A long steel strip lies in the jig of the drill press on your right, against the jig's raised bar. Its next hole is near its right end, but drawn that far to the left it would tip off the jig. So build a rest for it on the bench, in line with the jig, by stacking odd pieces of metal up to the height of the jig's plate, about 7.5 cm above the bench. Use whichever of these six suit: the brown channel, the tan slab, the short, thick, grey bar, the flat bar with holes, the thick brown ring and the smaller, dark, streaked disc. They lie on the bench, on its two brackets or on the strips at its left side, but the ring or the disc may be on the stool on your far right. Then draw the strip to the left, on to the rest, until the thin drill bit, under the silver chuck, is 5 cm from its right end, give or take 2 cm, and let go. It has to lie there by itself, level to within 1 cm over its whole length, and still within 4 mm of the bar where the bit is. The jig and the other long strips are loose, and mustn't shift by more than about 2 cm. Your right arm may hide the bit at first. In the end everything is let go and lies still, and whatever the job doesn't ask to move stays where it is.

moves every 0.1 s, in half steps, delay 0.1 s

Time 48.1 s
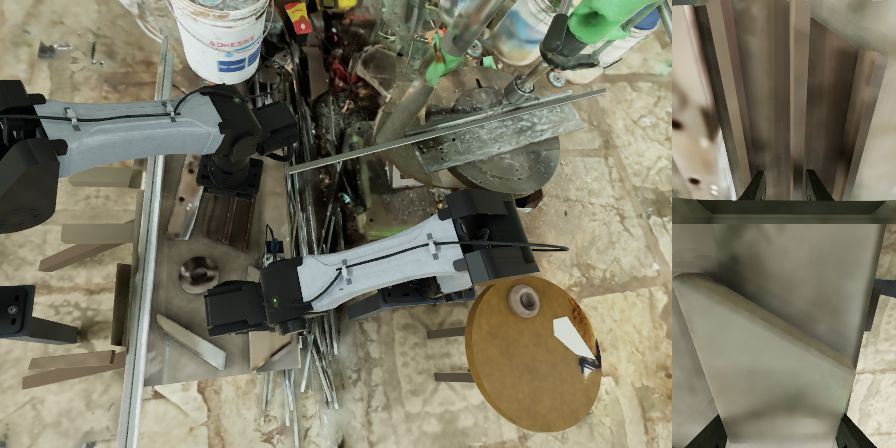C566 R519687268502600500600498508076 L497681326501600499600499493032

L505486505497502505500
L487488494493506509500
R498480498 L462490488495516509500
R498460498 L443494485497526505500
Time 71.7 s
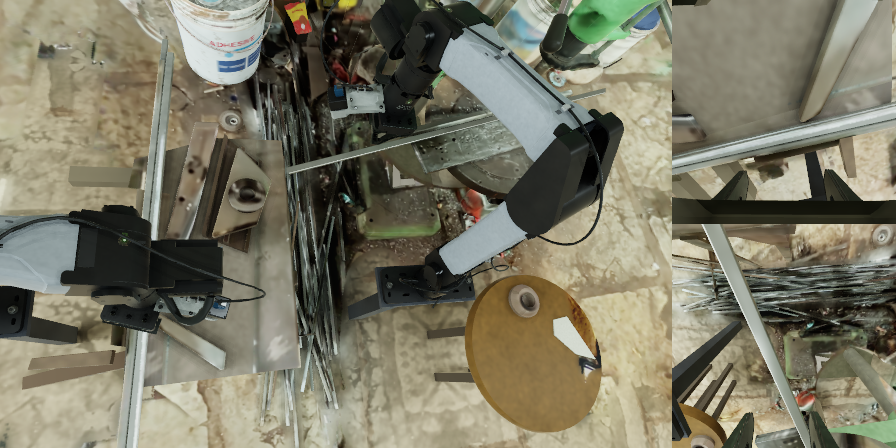C566 R561655351496600499490501599041 L473667271496600500478499402059

R516494501495462509500 L552510457500530498500
R514494500495466509500 L546508460499528496500
R510494498495470509500 L539506465499526496500
R506494499496474511500 L531506468500522498500
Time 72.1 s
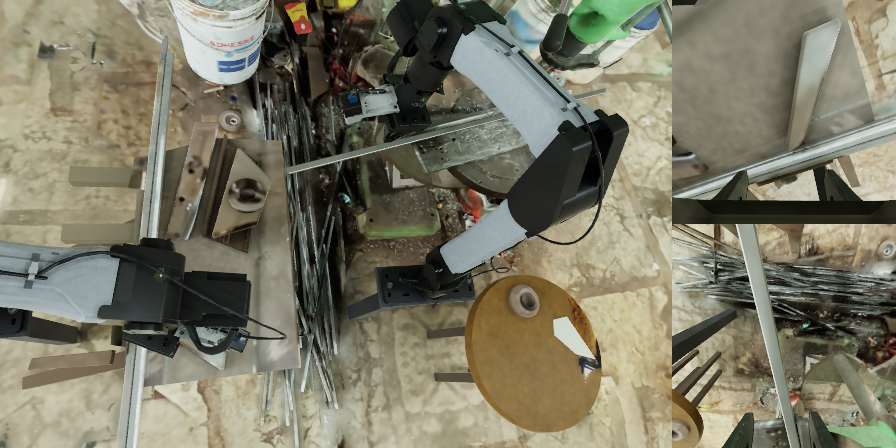C566 R565655353496600498474501597041 L481668265496600500465499406059

R499494496495480509500 L523504478500516498500
R497494496495484509500 L517504481500514498500
R497494496495486509500 L517504481500514498500
R500494498495488509500 L519504479500514498500
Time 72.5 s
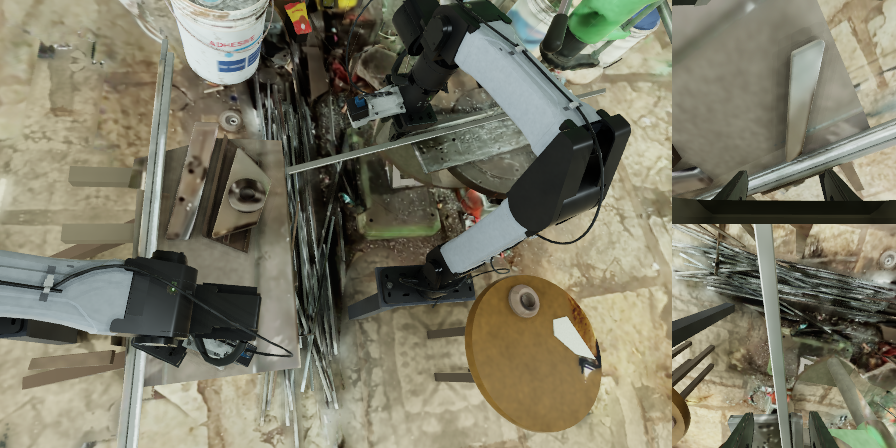C566 R567655354496600497466501594041 L484669262497600501459499409059

R500494498495488509500 L519506479500514500500
R498492498495488509500 L519506479500514500500
R498492498495488509500 L519506479500514500500
R494492499496490511500 L511504482500510500500
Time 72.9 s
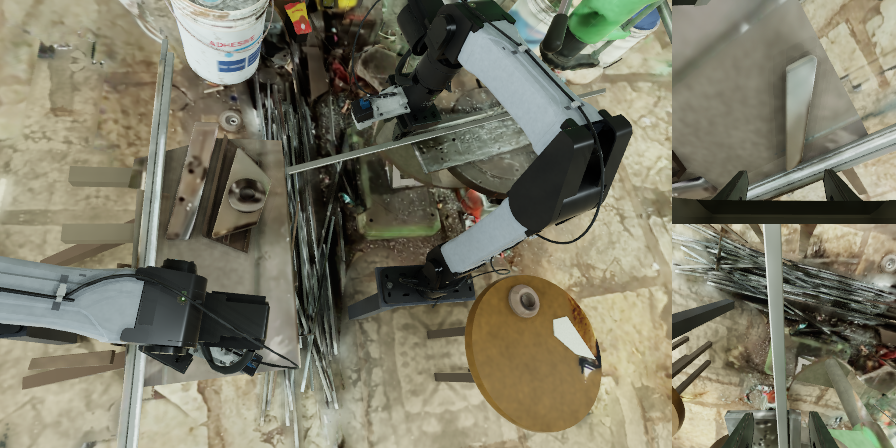C566 R569655354496600497462501593041 L486669260497600501455499411059

R492492499498492511500 L506504487500508500500
R489492498497494509500 L502502489500506500500
R489492498497496509500 L502502489500506500500
R489492498497498509500 L502502489500506500500
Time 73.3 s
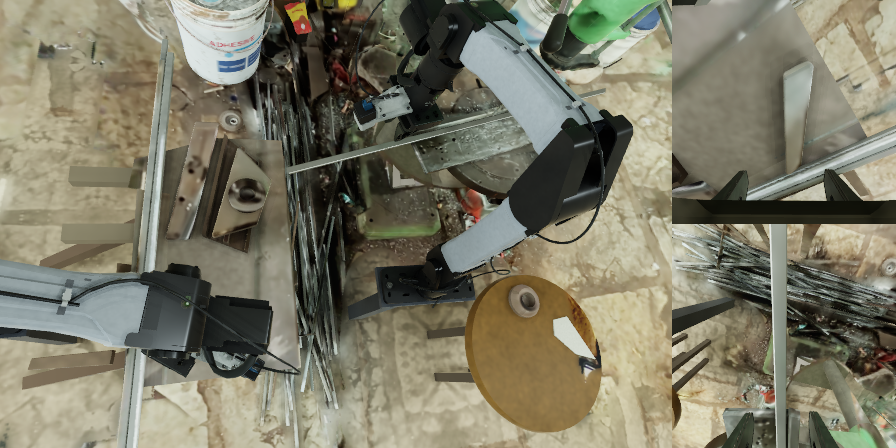C566 R569655354495600497460501592041 L487670260497600501454499411059

R489492498497498509500 L502502489500506500500
R489494498497498509500 L503502491
R492494501499498506500 L501502496
R494494503
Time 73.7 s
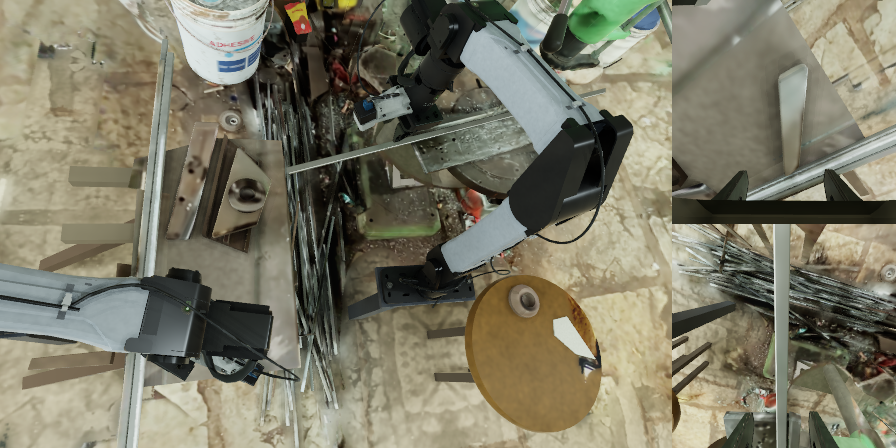C566 R568655353493600495459502591041 L487670258497600501452499412059

R496496503
hold
hold
hold
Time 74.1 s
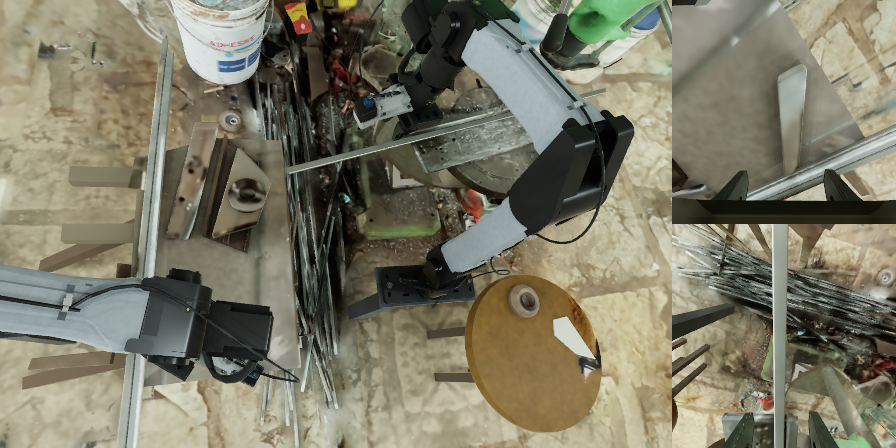C566 R568654354491599495459501591041 L487670258497600501451499413059

L501522496
L502542489
L496558488
L479564493502498510500
L473560498502496510500
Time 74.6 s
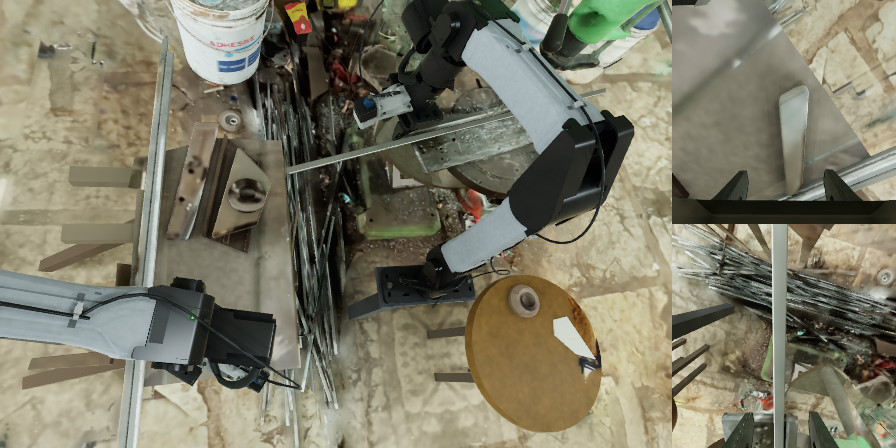C566 R568654354491599495459501591041 L490674256501600500450501414059

L476550500501496508500
L478536502501496508500
L478532502501494508500
L480532503501494508500
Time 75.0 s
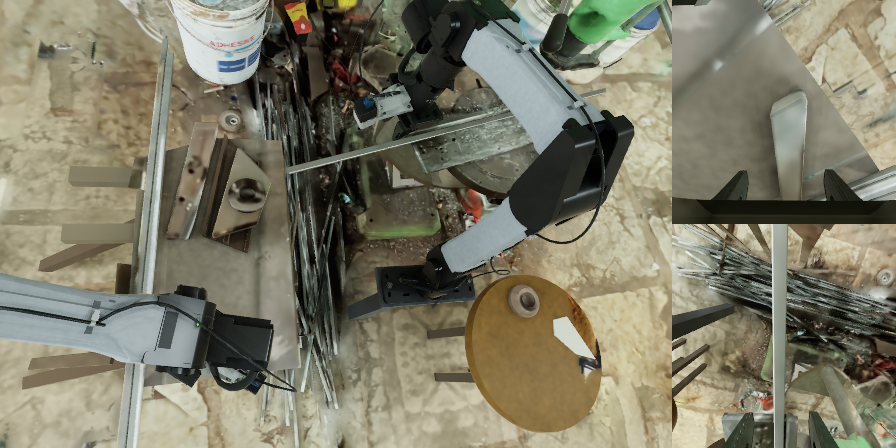C566 R568654354491599495459501591041 L490679256500600500449500414059

L478534504501494508500
L476536504501494508500
L476536504501496508500
L476534504501496508500
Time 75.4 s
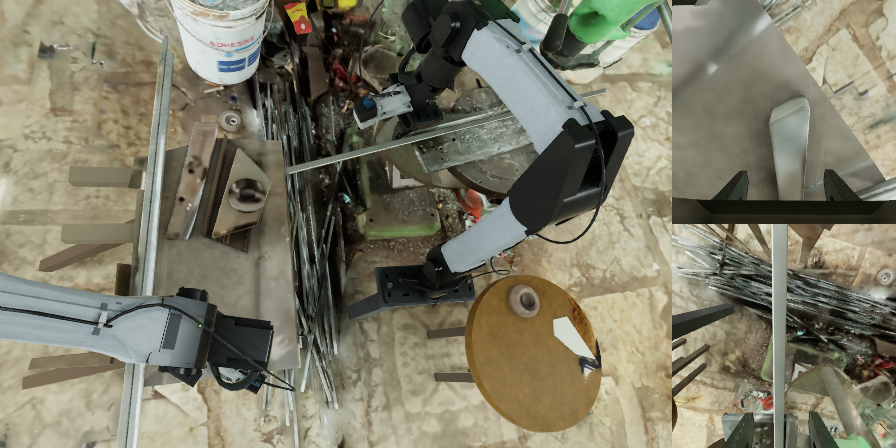C566 R568654354491599495459501591041 L490682256500600500449500414059

L476528504501496508500
L476522504501496508500
L478518504501496506500
L478518504501496506500
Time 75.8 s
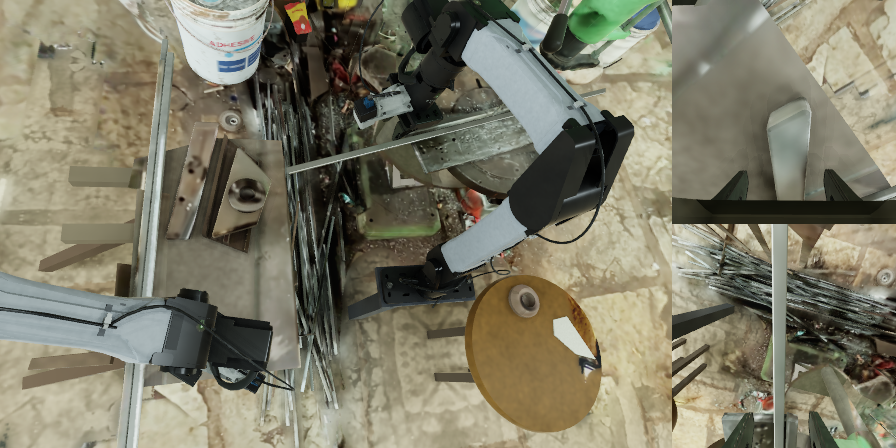C566 R568654354491599495459501591041 L490684256500600500449500414059

L478516504501496506500
L478516504501496506500
L484510503501496504500
L492504501
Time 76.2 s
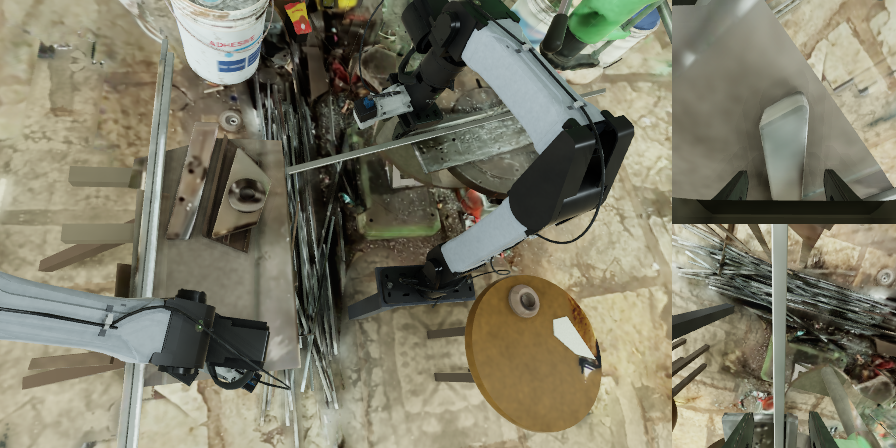C566 R568654354491599495459501591041 L488686256498600501450499414059

hold
hold
hold
L500498500500500500460
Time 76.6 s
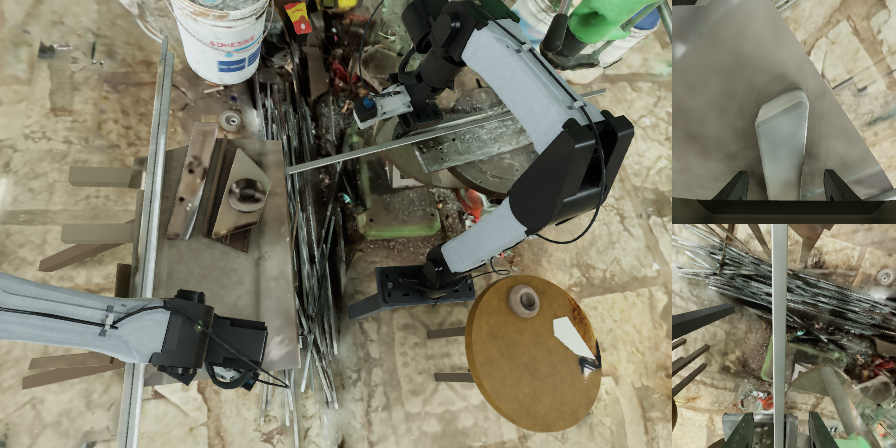C566 R568654354491599495459501591041 L487686256497600501451499413059

L500498500500500500460
L500498500500500500462
L500498500500500500477
L500498500500500500478
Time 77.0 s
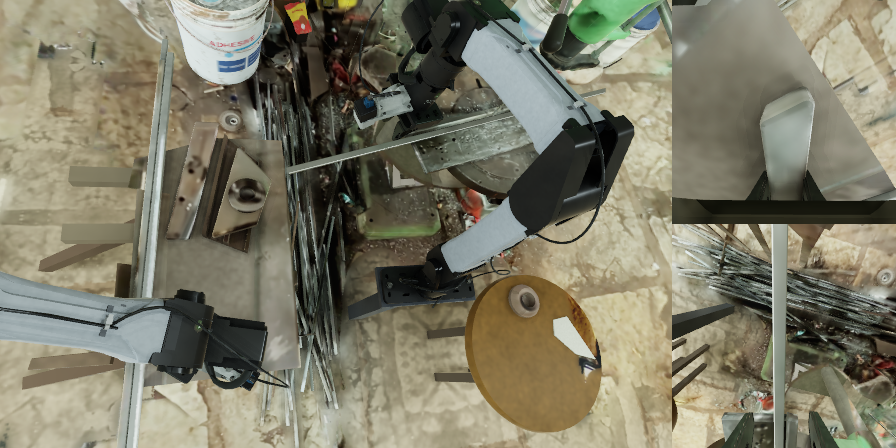C566 R568654354491599495459501591041 L487686256497600501451500413024

L500498500500500500478
L502476500
L504452499
L511436502
L529422505498502490490
L546422533499508484490
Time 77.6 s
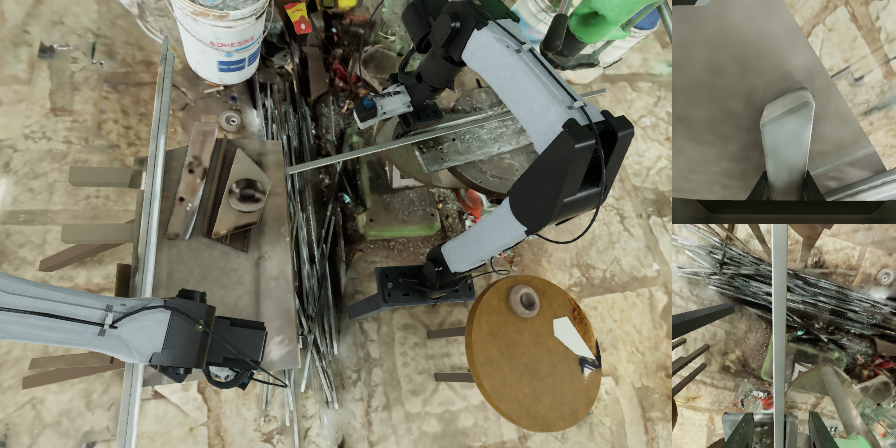C566 R568654354491600495459501591041 L484684257491600502451497413024

L549430561499514482490
L543440564499516482490
L541444574499520484490
L541442574501526484490
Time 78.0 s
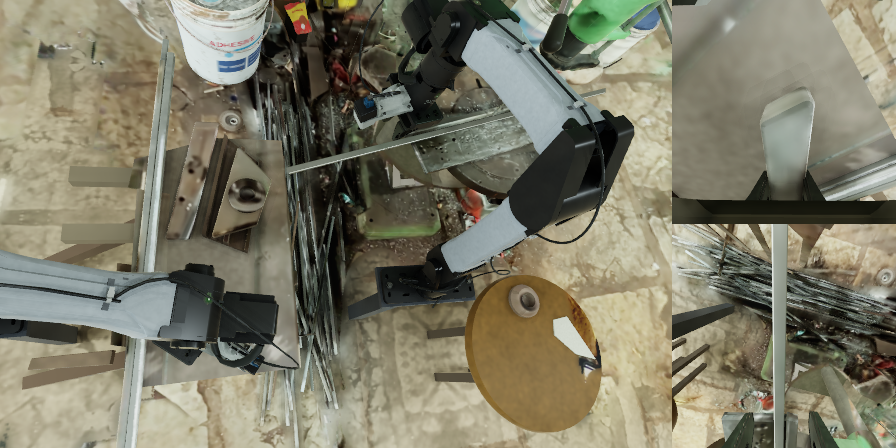C566 R568654354491600495459501591041 L487679264493600502449498414024

L546440583501528484490
L538450567502524486490
L536456567502524488490
L535460573502526489490
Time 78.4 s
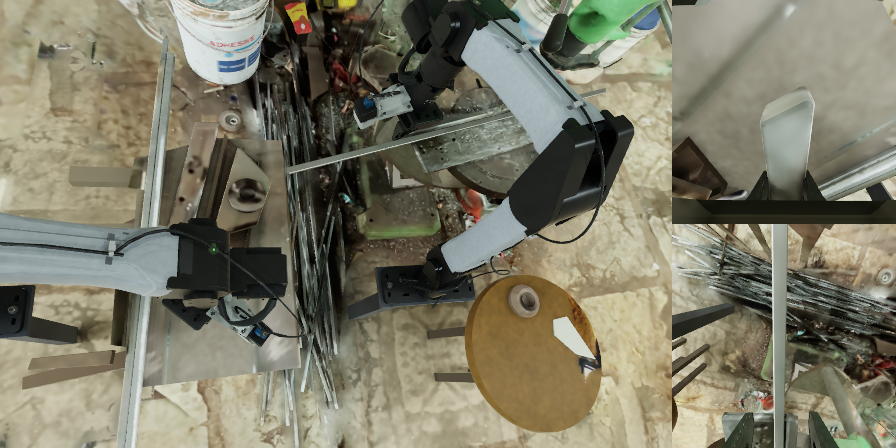C566 R568654354491600495459501591041 L491674275497600502441500419024

L539458587502528489490
L532466570503522491490
L530466568503524491490
L531466574503526491490
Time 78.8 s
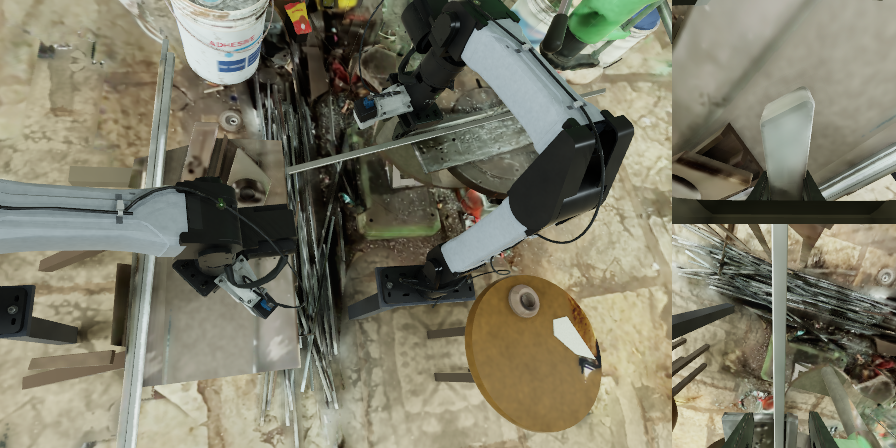C566 R568654354491600495459501591041 L494671286499600502435501424024

L537460587504528489490
L530464572505522491490
L530464570505524491490
L531464574503526491490
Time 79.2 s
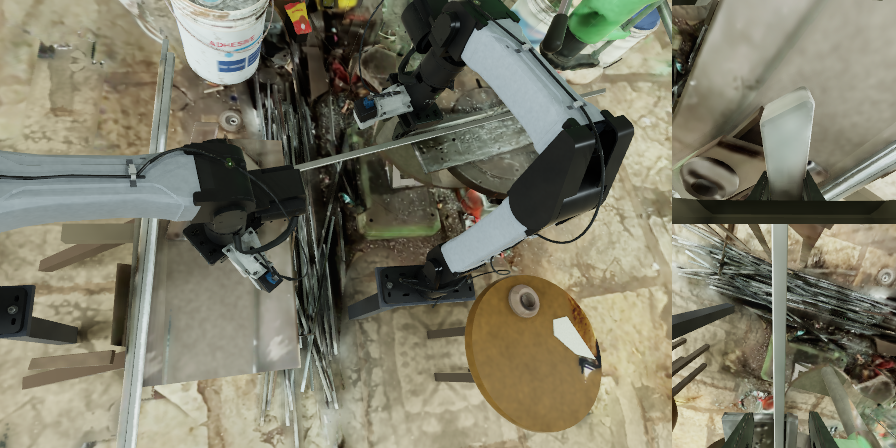C566 R568654354491600495459501591041 L497668297500600503428502430024

L535460589505528491490
L526466573503522491490
R500514498 L526466573504522489490
R499530496 L526464573503524491490
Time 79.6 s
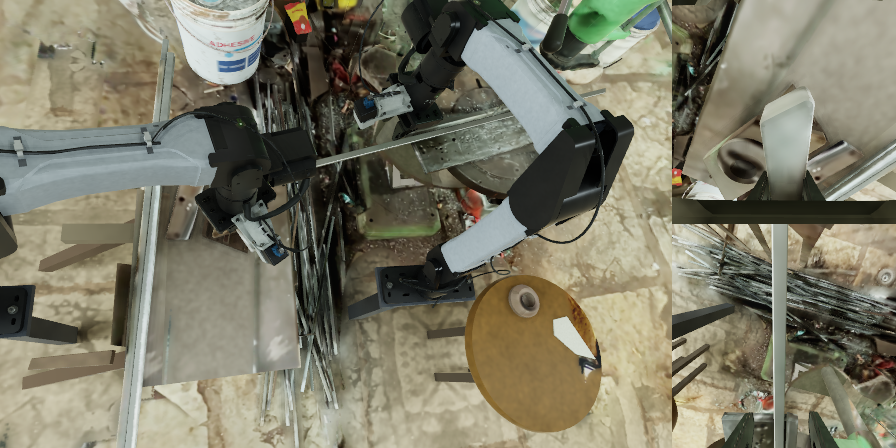C566 R568654354491600495459501591041 L500666308501600504423503437024

R501540492 L532464580504526489490
R504536485 L522470561502520489490
R502540486 L516486546501518494490
R500546488 L514496532499516496490
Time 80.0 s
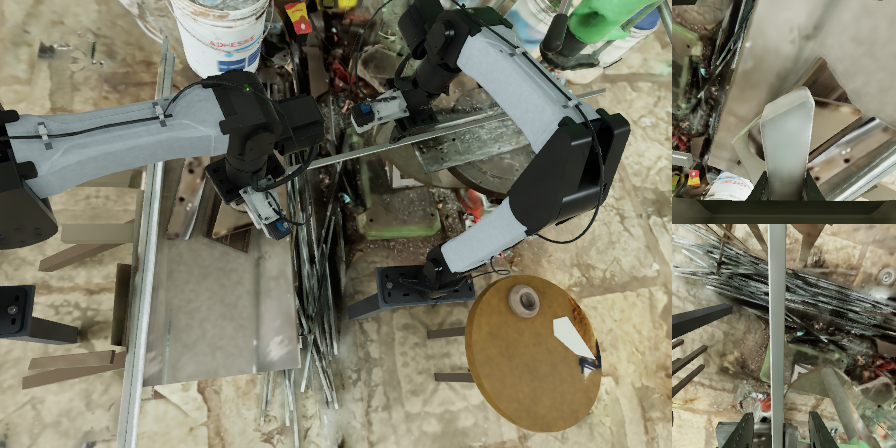C566 R567658354491600496459500591041 L502664318502600505418504443024

R501550484 L517502532499514496490
R501542484 L511500529498510498490
R500534486 L508498523497508496490
R500530486 L509496519499506494490
